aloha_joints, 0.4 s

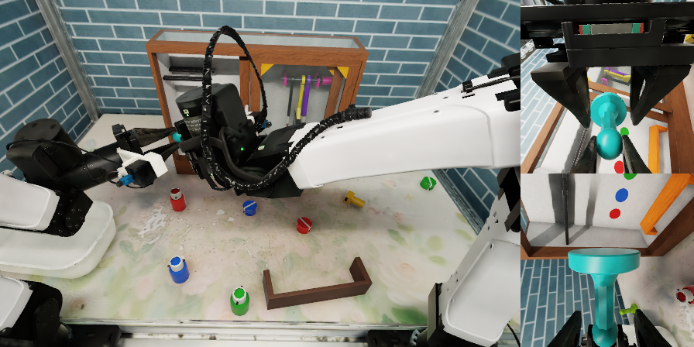R joints 64 99 67 12 33 94, 298 108 236, 83 47 -30, -19 -26 -95, 48. L joints -6 79 15 74 52 65, 290 142 230, 53 -84 10, -20 -24 -95, 25. Camera -118 -12 522, 74 -2 -68, 1 -100 3
[-0.102, 1.373, 0.264, 1.286, 0.901, 1.126, 0.27, 1.123, 1.731, 1.164, 0.208, 0.572, 1.633, 0.51]

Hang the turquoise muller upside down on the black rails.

[-0.102, 1.372, 0.264, 1.286, 0.901, 1.126, 0.00, 1.097, 1.767, 1.197, 0.225, 0.533, 1.627, 0.52]
